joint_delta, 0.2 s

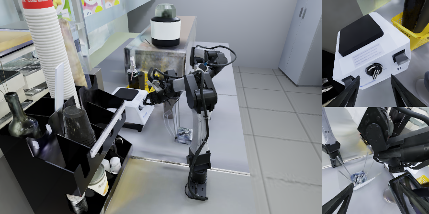R joints 111 33 46 -58 55 23, 75 -87 249, 62 68 -40, 79 -55 27, 92. L joints -61 97 67 -17 -36 -11, 300 -62 157, 79 -20 -58, -42 -86 -28, 62. Camera 21 929 777, 18 -83 -54, -98 -21 0

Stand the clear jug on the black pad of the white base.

L498481491496497509501
